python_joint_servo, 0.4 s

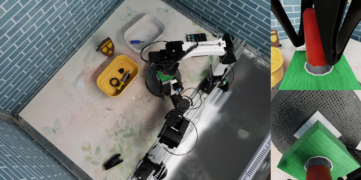R joints 42 96 93 -86 0 116, 225 -103 185, 0 2 -100, -96 -27 -1, 48. L joints -80 115 38 78 -52 0, 196 -92 137, 87 -49 1, -49 -87 1, 72. Camera 72 344 1417, 17 -21 -96, -79 -62 0
right.servo_j([0.729, 1.684, 1.623, -1.493, -0.005, 2.023])
right.gripper.move(0.048)
left.servo_j([-1.404, 2.008, 0.660, 1.361, -0.899, -0.002])
left.gripper.move(0.072)

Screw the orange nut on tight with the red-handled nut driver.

right.servo_j([0.735, 1.686, 1.629, -1.510, 0.001, 1.088])
left.gripper.move(0.031)
